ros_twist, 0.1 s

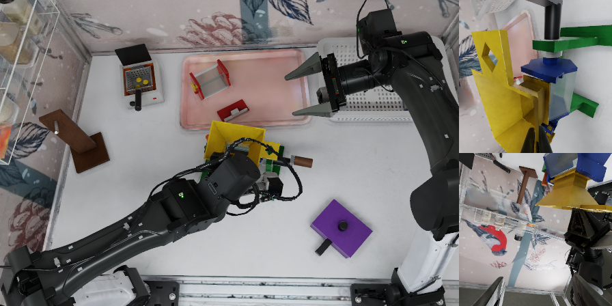R 371 -69 316, -11 95 -28, -93 -20 -32, 69. L 272 62 205, 72 -15 -68, -66 14 -74, 2. Camera -11 7 905, 40 8 -91, 2 -100 -8

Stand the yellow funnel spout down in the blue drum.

right_twist: {linear: {x: 0.000, y: 0.000, z: 0.000}, angular: {x: 0.00, y: 0.00, z: 0.00}}
right_gripper: {position: 0.070}
left_twist: {linear: {x: 0.004, y: -0.002, z: 0.002}, angular: {x: 0.00, y: 0.00, z: 0.00}}
left_gripper: {position: 0.000}
